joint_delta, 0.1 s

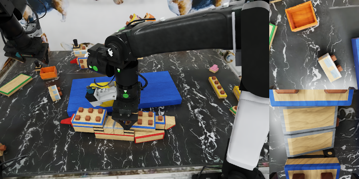R joints 55 101 80 -69 0 -24, 184 -36 93, 0 -1 -100, 99 -15 1, 82. L joints -1 100 90 -59 -2 4, 403 298 164, 36 2 -93, -8 -100 -6, 79. Camera -158 -35 505, 74 -4 -67, -6 -100 0

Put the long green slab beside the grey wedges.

R501490557433499500501 L557580580452532629511
